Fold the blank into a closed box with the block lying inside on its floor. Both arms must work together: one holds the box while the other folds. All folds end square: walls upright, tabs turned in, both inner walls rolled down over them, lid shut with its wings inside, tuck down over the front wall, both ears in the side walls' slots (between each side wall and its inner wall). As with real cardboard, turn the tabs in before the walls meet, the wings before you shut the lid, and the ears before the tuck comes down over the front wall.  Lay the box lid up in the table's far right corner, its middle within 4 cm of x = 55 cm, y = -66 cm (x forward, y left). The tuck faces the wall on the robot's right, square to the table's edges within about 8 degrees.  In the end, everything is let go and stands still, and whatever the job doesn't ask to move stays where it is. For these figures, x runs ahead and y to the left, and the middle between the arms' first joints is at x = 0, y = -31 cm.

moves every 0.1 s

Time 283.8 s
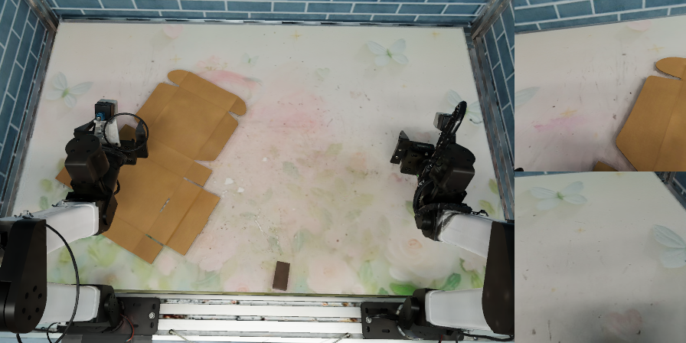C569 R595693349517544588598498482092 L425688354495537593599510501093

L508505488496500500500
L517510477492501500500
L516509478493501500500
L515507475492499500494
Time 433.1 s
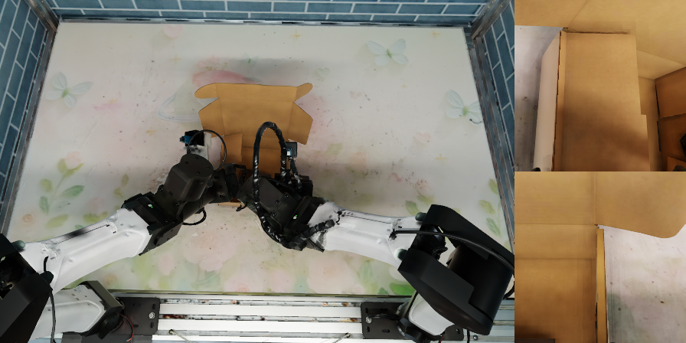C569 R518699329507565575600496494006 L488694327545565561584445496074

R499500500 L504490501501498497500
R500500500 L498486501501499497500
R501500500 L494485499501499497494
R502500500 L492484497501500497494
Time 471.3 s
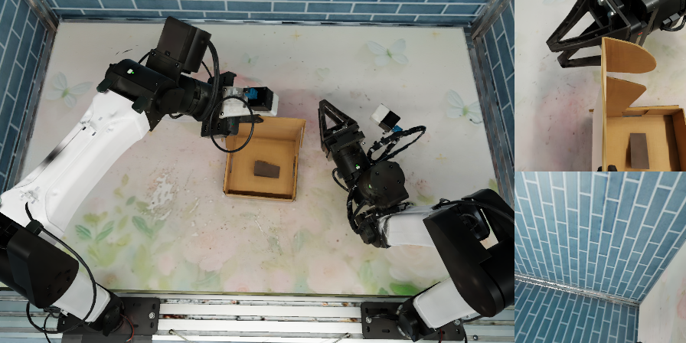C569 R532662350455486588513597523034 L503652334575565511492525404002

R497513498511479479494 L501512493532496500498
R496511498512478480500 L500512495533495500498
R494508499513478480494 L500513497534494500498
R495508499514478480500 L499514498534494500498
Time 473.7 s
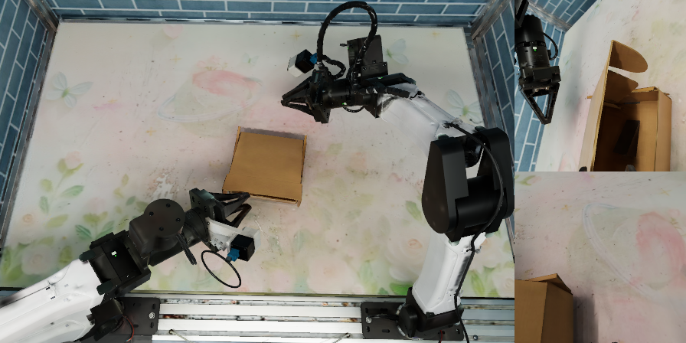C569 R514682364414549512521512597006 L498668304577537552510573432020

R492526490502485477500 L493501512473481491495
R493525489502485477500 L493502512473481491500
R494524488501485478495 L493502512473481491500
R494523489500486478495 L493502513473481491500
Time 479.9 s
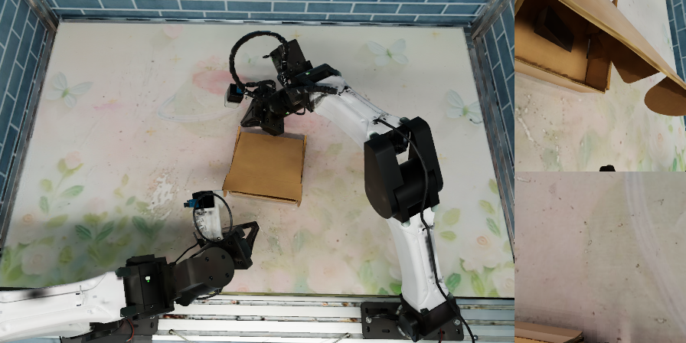C569 R493700359432573498500503600000 L502679294559550563567425497000

L510500503506491494500
L507502500505493494500
L504508498504495497500
L502508498503496498500
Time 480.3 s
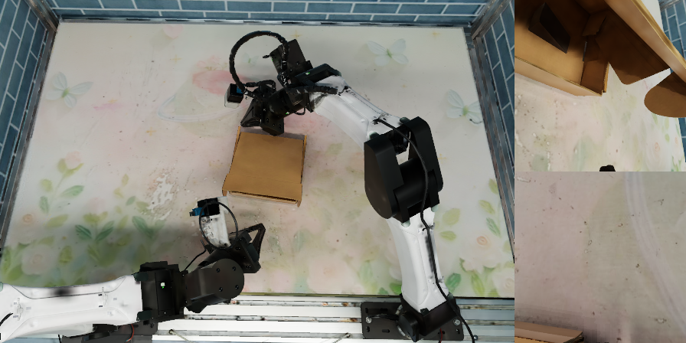C569 R493700359432573498500503600000 L505682294558546567564423498000

L502505499503496498500
L502504499502496498500
L502505498502497499500
L501506498502497500500
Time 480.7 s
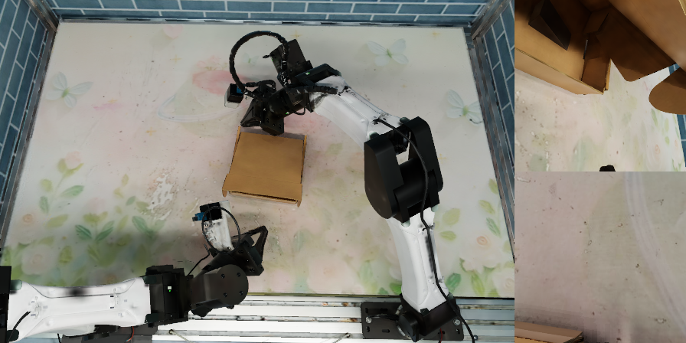C569 R493700359432573498500503600000 L506684293558545569563422498000

L500507498502497500500
L499505499502497500500
L498502500
L498500500
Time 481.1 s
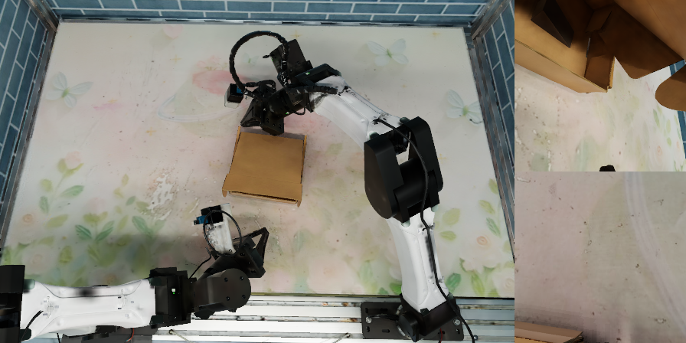C569 R493700359432573498500503600000 L507685293557544570562422499000

hold
L498501499
L498501499
L498502500
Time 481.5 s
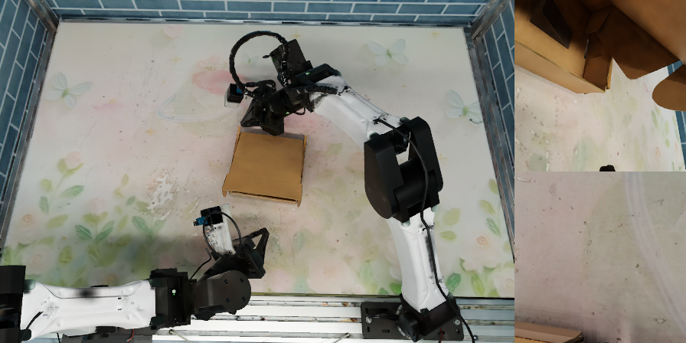C569 R493700359432573498500503600000 L507685293557543570562421498000

L498502501
L499502500
L499501500
hold
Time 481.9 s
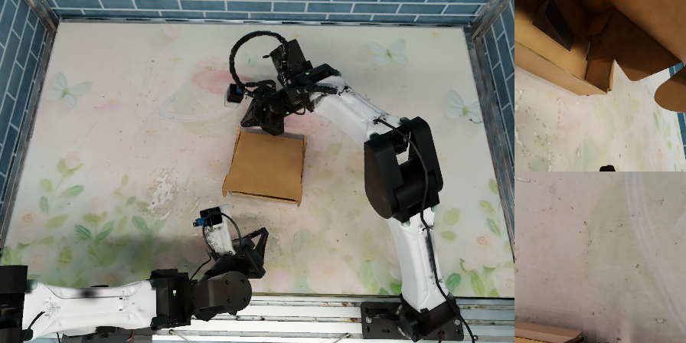C569 R493700359432573498500503600000 L506685293556543571562422498000

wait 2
R513499501500501499500
R526499502500503498500
R539496502500505497500
R546491504502506497500
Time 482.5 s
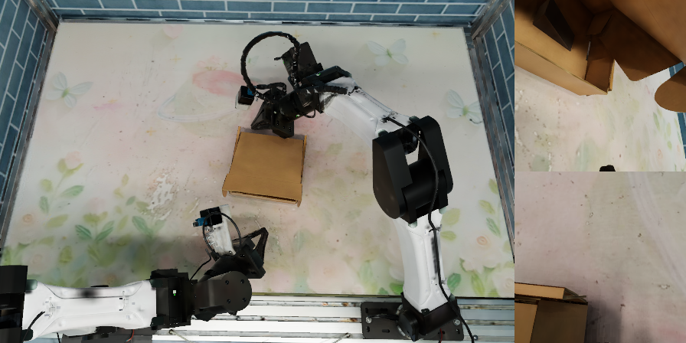C569 R501701358433574498503505600000 L506685293556543571562422498000

R544489505503506497500
R543491504503505497500
R543495502502505496500
R544498501501505495500
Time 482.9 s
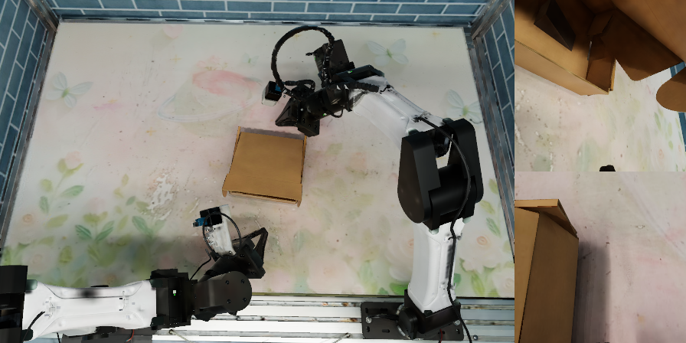C569 R515698359434575504510503599000 L506685293555543571563422498000

R544500495501504495500
R544500490501503496500
R541501486500502496500
R539502484
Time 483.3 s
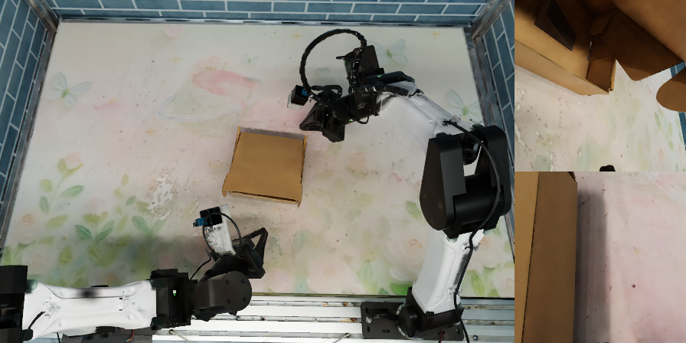C569 R528698356436577507514503599000 L506685293555543571563422498000

R538503481
R531504480
R519506478
R508508476
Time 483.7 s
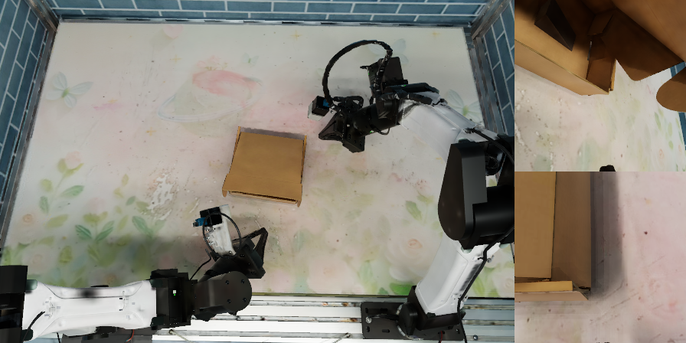C569 R538700350438578508516503599000 L506685293555543571563422498000

R498511470
R492511470
R491506481
R488503488
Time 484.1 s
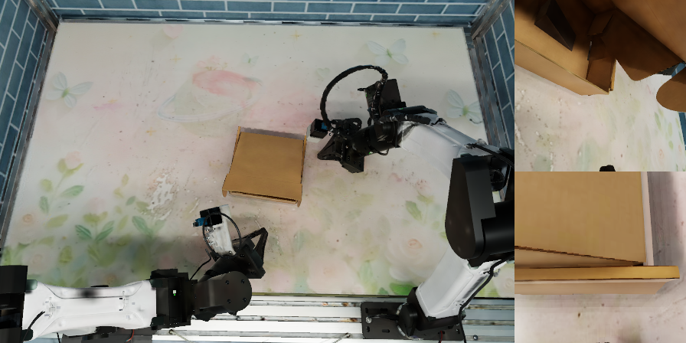C569 R537703340437578506513503599000 L506685293555543571563422498000

R487503492
R485505492
R483505494
R488503499
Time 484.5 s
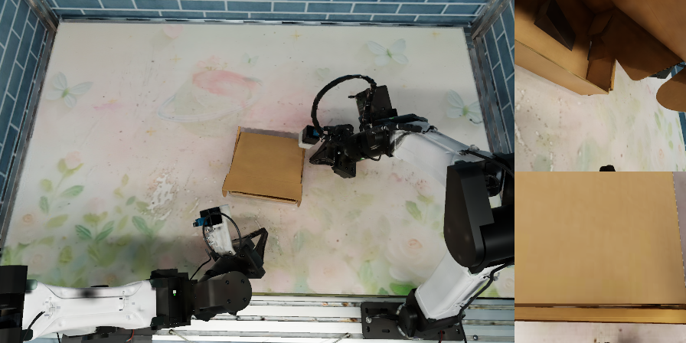C569 R532704338436577506512502599000 L506685293555543571563422498000

R491503500
R493503500499503499500
R492503500
R491503500
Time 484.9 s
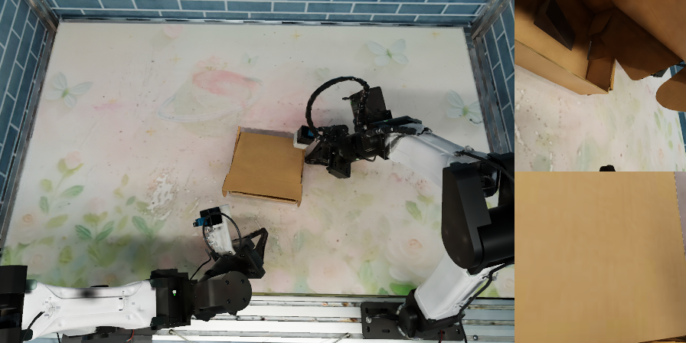C569 R530704338436577507513501599000 L506685293556543571563422498000

R493503500
R493503499
R492503499
R493503498
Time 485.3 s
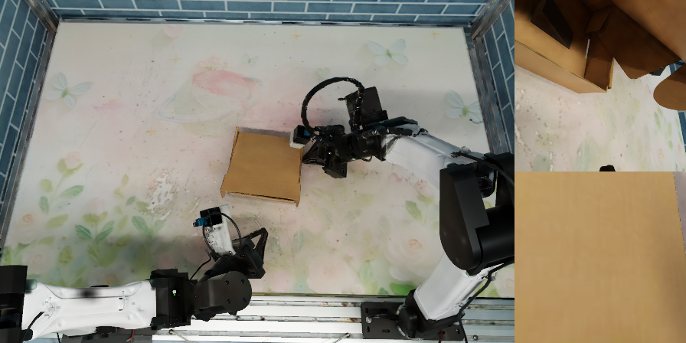C569 R528704338436577508513501599000 L506685293556543571563422498000

R495503498
R498504499
R499504499
R499503499
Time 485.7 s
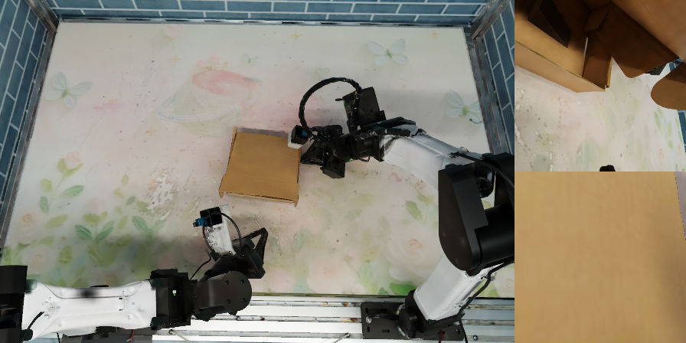C569 R527704338436577508514501599000 L506685293556543571563422498000

R499503499
R499503499
R500502499
R500502500
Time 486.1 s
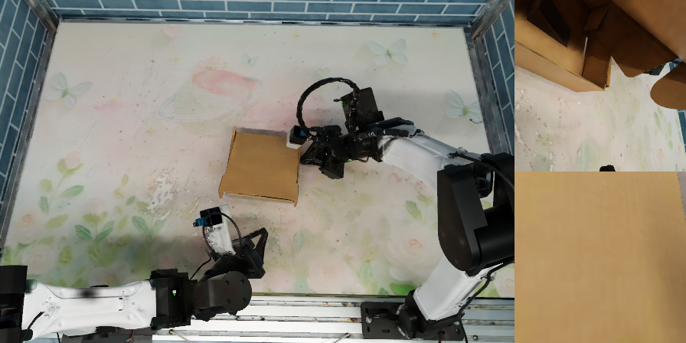C569 R527704338437577508514502599000 L506685293556543571563422498000

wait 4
R505497497
R510493494
R510483490
R508472488
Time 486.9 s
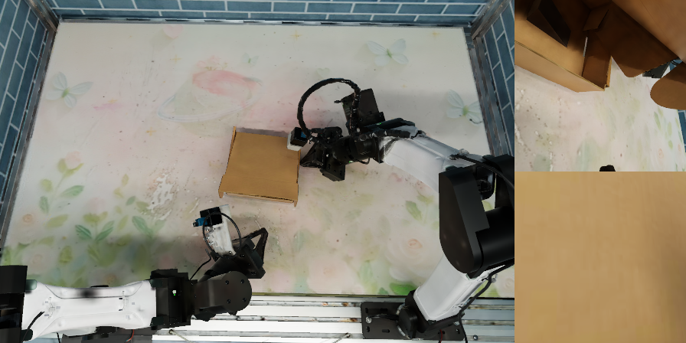C569 R527703336438578507514503599000 L506685293556543571563422498000

R505464489
R504462490
R499472496
R495480502
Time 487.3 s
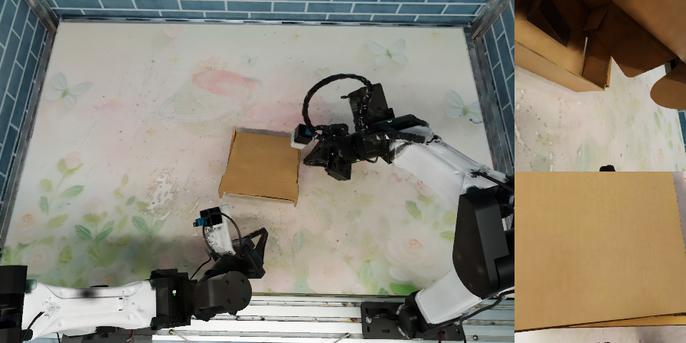C569 R528695333437578507514502599000 L506685293556543571563422498000

R492489506
R491495505
R494498505
R496502505
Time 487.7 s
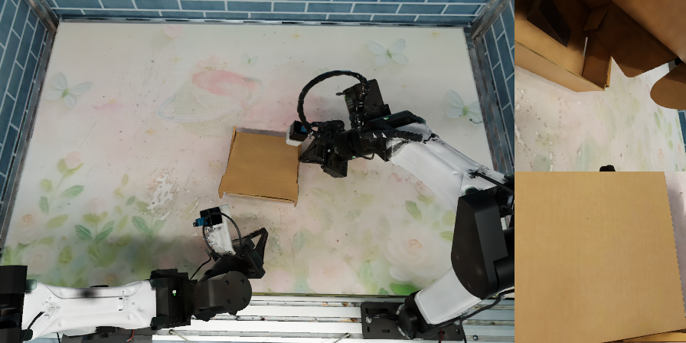C569 R526693334437578507514502599000 L506685293556543571563422498000

R496505506
R497503506
R496502506
R495500505
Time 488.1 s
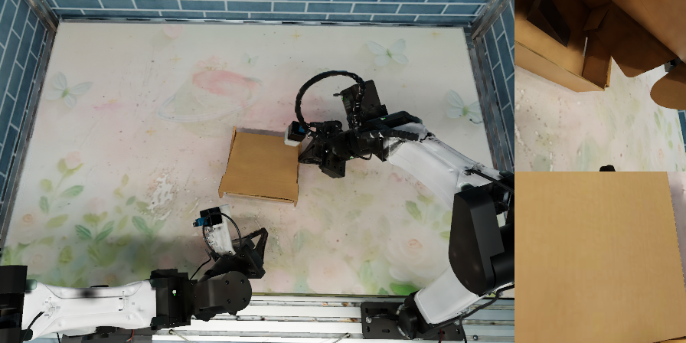C569 R525695334438578507514503599000 L506685293556543571563422498000

R494500504
R493501503
R495501503
R497501503
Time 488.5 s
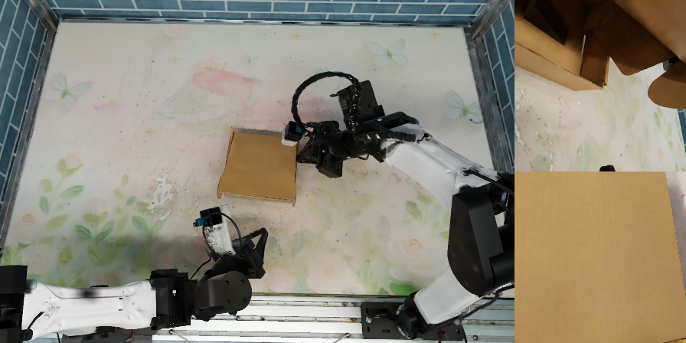C569 R523694335438578507514502599000 L506685293556543571563422498000

R498501503
R498501503
R499501503
R499501503
R499500502
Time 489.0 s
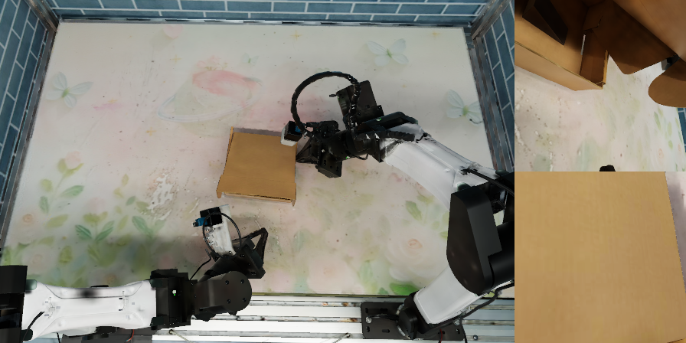C569 R523695335438578507514502599000 L506685293556543571563422498000

R499499502
R499499502
R499498501
hold
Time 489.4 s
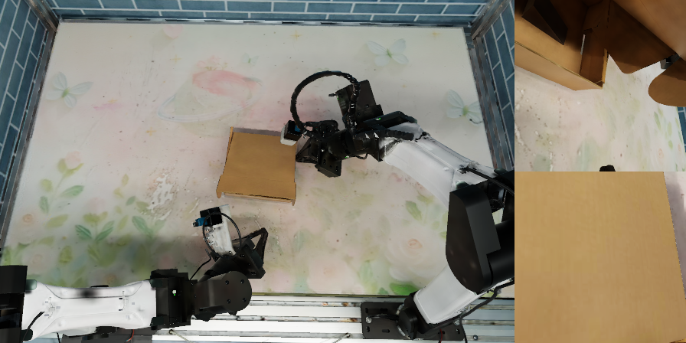C569 R523695335438578507515502599000 L506685293556543571563422498000

hold
R510494498 L504498498497505500500
R521489496 L508497496495509499500
R525489508501498501500 L513493493491515499500
R526488521501496503500 L514490494488519499500
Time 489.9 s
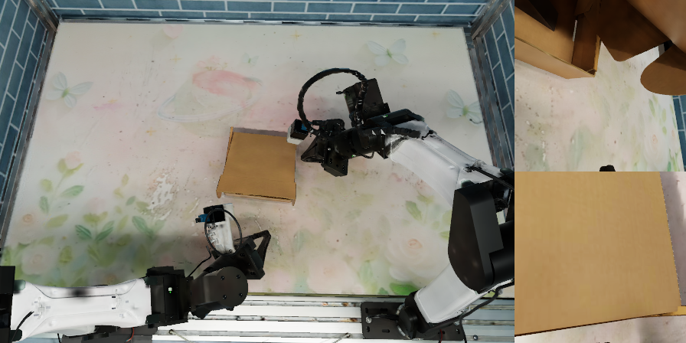C569 R528694337438578508515502599000 L508684291562546563561421497000

R519490532502494505500 L514487495487520499500
R513500534500492506500 L515484493487521499500
R510507525497491506500 L514487491489520500500
R501508520497492506500 L513486492488522500500
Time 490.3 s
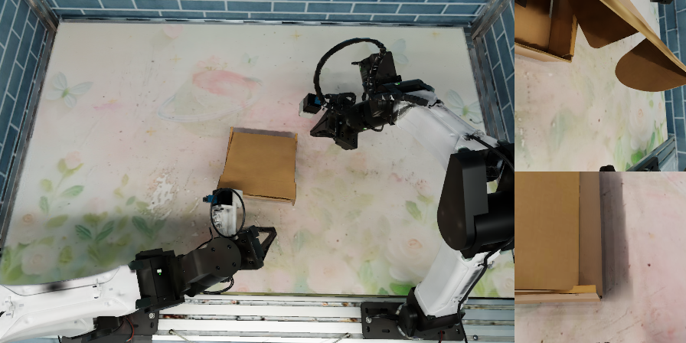C569 R532694352436576508512500599000 L511680291572552546560420497000

R494506519497493506500 L512483494487523500500
R481506513498494505500 L512479501488521499500
R473508509498496504500 L513478503490519498500
R473508497497497503500 L513484511493514499500
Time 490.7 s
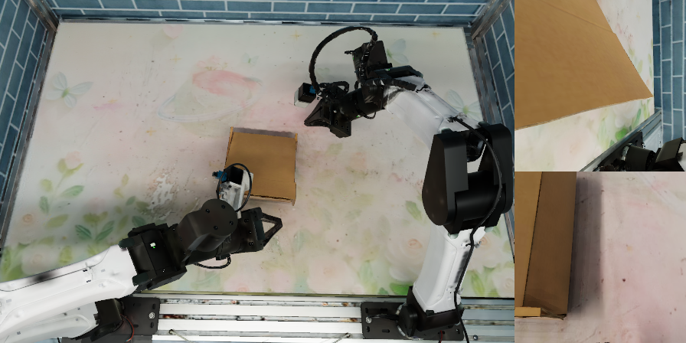C569 R528697358434575505507500600000 L513673294579554530558418496000

R476505493497498503500 L514491518495510501500
R487502494498500503500 L511496513497507501500
R494501492498501502500 L507496508498505500500
R497503487498501502500 L503496504499504499500
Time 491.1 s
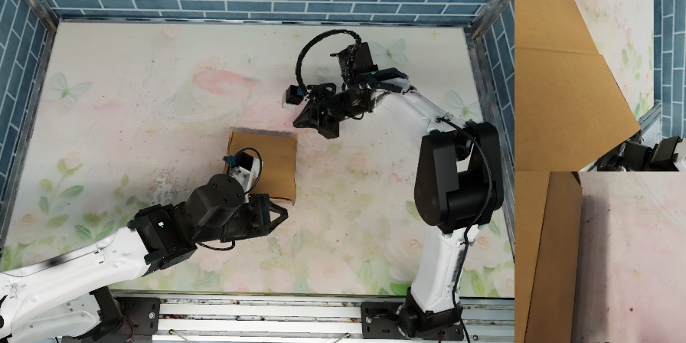C569 R523698357433574504506500600000 L516673298579556523559419495000

R498503485497500502500 L503495506
R499499487 L503494507
R500492493 L505494509
R501491494 L505495511
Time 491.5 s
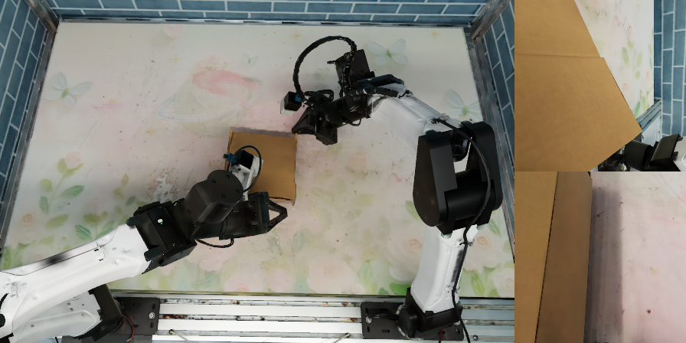C569 R522701355433574503506502600000 L515673299580556522559419495000

R501492493 L505496513
R501492494 L505496513
R501493494 L505495513
R501493494 L505495513
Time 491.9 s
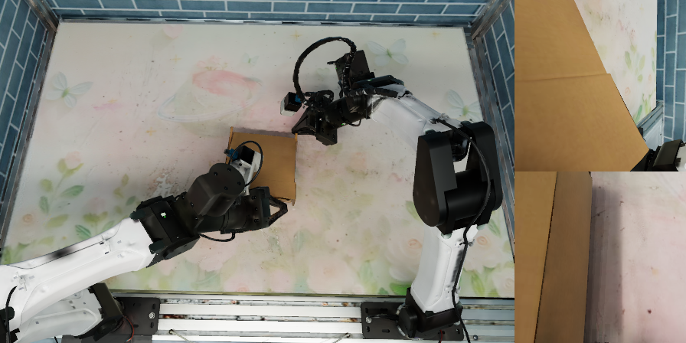C569 R522701355433574503506502600000 L516674301579557522559420496000

R501494494 L505495514
R501495494 L505495514
R501496494 L506494514
R501497494 L507493515
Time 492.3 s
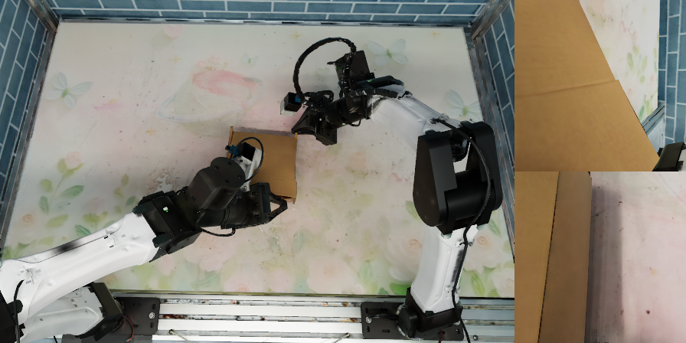C569 R522701355433574503506501600000 L516675303579558520560420496000

R501497494 L506494516502500498500
R501498493 L505495517502500498500
R502498493 L504494515502499497500
R502498492 L504494512502499497500
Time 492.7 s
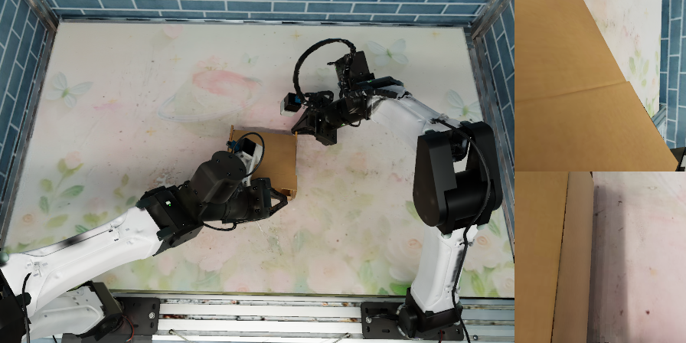C569 R522702355433574504506501600000 L516675305579558521560420496000

R501497493 L505492510502500497500
R501497493 L505493509502500497500
R501497493 L505493509502500497500
R501497493 L505493509502500497500
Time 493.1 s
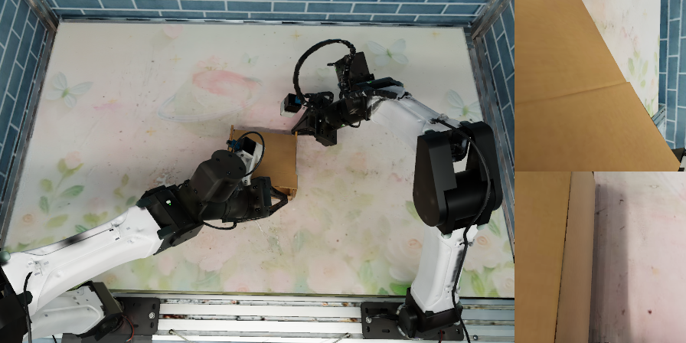C569 R522702355433574503506501600000 L516675306579558521560420496000

R501496494 L504493508502500498500
R501494497 L504493505
R501493499 L502495502
R500493499
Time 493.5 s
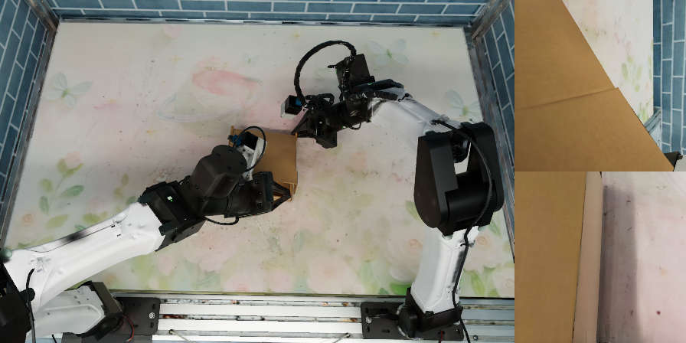C569 R522702354432573502506502600000 L517673308580556522558419495000

R500496499
hold
R501502499
R501502499
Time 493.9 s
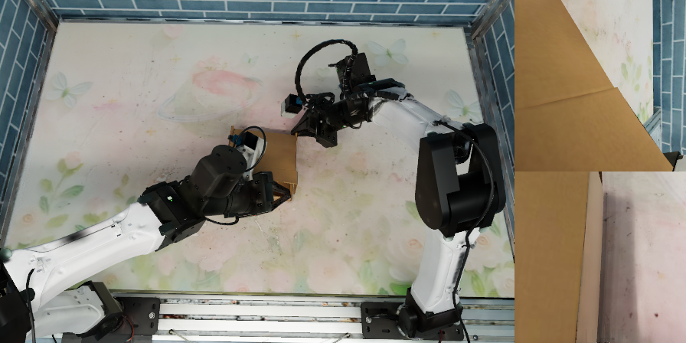C569 R522700354431572503506502600000 L517673308580556522558419494000

R501502499
R501502500
R500502500
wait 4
L500501501
L500501502
L500501503
